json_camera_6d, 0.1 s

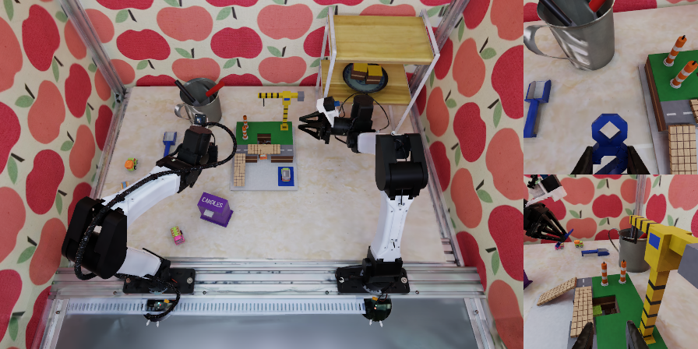R 131 -163 1013, -98 -11 17, 18 -86 48, 28. L -176 -86 986, 3 -36 93, 100 8 1, 29. Camera 968, -1 -48 -87
{"right": {"position": [0.131, -0.163, 1.013], "rotation": [-0.095, -0.498, -0.862, 0.181, -0.860, 0.477], "gripper": 0.028}, "left": {"position": [-0.176, -0.086, 0.986], "rotation": [0.079, -0.928, -0.364, 0.997, 0.083, 0.005], "gripper": 0.029}}

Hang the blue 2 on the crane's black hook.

{"right": {"position": [0.131, -0.163, 1.013], "rotation": [-0.095, -0.500, -0.861, 0.181, -0.859, 0.479], "gripper": 0.028}, "left": {"position": [-0.145, -0.127, 0.970], "rotation": [0.030, -0.828, -0.560, 1.000, 0.021, 0.022], "gripper": 0.018}}
